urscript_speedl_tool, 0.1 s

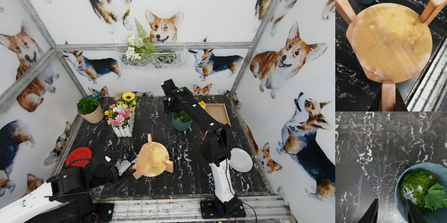R 22 620 532, -10 89 45, 99 6 10, 40. L -156 628 194, 55 74 40, 60 -2 -80, 15. Camera 794, 0 77 64, 100 0 0

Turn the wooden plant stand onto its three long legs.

speedl(in_tool([0.000, -0.002, -0.005, 0.00, 0.00, 0.00]), a=5) # right
rq_move(144) # right
speedl(in_tool([0.000, 0.000, 0.000, -0.02, 0.04, -0.01]), a=5) # left
rq_move(255) # left
